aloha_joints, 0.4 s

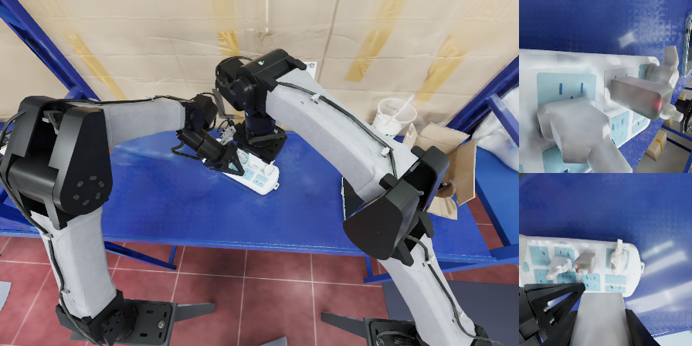R joints 45 142 149 -86 5 71, 370 36 131, 17 5 -98, -45 -89 -12, 42. L joints -15 126 90 -52 43 6, 371 96 45, -16 -65 -74, -31 -68 66, 0. Camera 59 3 564, 51 6 -86, 6 -100 -3
[-0.262, 2.200, 1.577, -0.908, 0.746, 0.104, 0.00, 0.778, 2.482, 2.592, -1.509, 0.092, 1.240, 0.46]

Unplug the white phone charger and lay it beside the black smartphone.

[-0.262, 2.235, 1.556, -0.909, 0.670, 0.102, 0.00, 0.770, 2.324, 2.405, -1.399, 0.100, 1.207, 0.00]
